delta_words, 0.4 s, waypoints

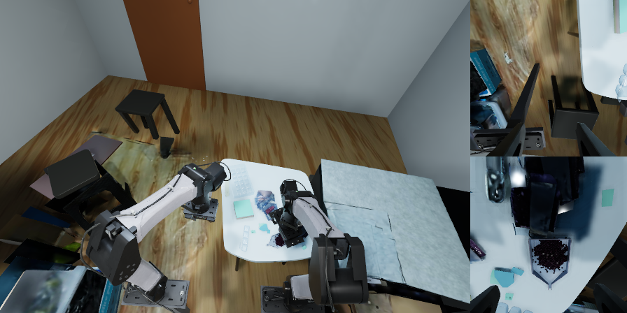R 205 818 323, 0 100 -2, 37 -1 -93, 92. L -93 730 340, -1 100 -1, 99 1 -14, 54. Camera 881, 2 76 65, 100 -3 0

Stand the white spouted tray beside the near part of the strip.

R down 40 near 5 tipaway 0 L right 0 open 1
